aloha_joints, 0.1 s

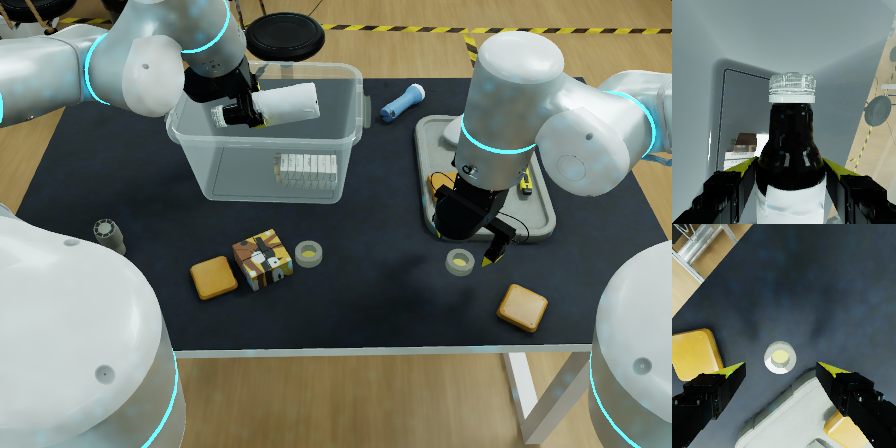R joints -108 66 -23 115 -87 33 0, 631 -195 51, 0 0 -100, 71 70 0, 81. L joints 96 55 19 87 81 48 146, 901 160 134, 36 -21 -91, 93 15 33, 66. Camera 53 44 795, 65 -2 -76, -2 -100 1
[1.673, 0.957, 0.337, 1.515, 1.415, 0.841, 2.540, 0.80, -1.884, 1.150, -0.403, 2.010, -1.516, 0.579, 0.005, 0.99]

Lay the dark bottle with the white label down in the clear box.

[1.574, 0.863, 0.467, 1.397, 1.556, 0.883, 2.674, 0.31, -1.884, 1.150, -0.403, 2.010, -1.516, 0.579, 0.005, 1.00]
